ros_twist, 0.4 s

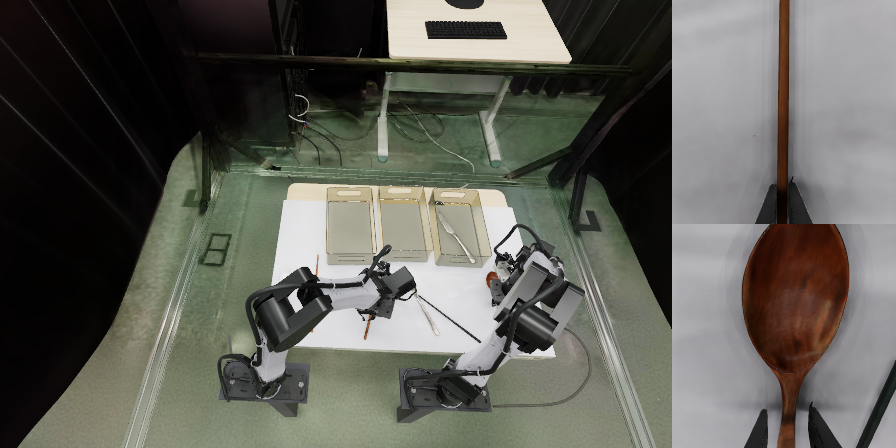R 240 -410 18, -1 0 -100, 0 -100 0, 25. L 221 -45 14, 28 -5 -96, -24 -97 -2, 6. Camera -154 48 981, 56 2 -83, 4 -100 0

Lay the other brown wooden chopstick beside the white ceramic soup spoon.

right_twist: {linear: {x: 0.015, y: -0.011, z: 0.086}, angular: {x: -0.12, y: -0.18, z: 0.02}}
right_gripper: {position: 0.025}
left_twist: {linear: {x: 0.006, y: -0.010, z: 0.089}, angular: {x: -0.09, y: -0.06, z: -0.02}}
left_gripper: {position: 0.000}
